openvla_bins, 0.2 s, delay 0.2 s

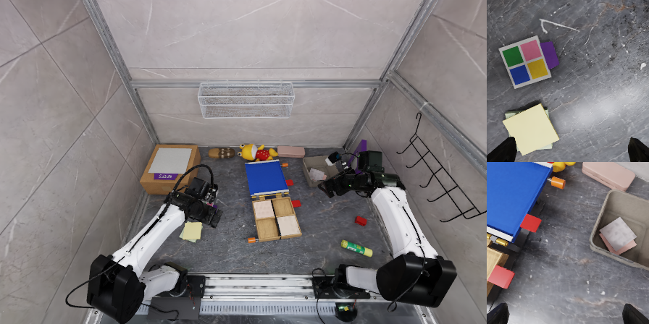R 346 79 794, -31 7 95, 87 -38 31, 92. L -146 218 810, 14 40 90, 91 30 -28, 93. Camera 892, 0 -65 -76

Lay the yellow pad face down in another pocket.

128 128 128 128 128 128 255 113 146 132 130 115 113 255
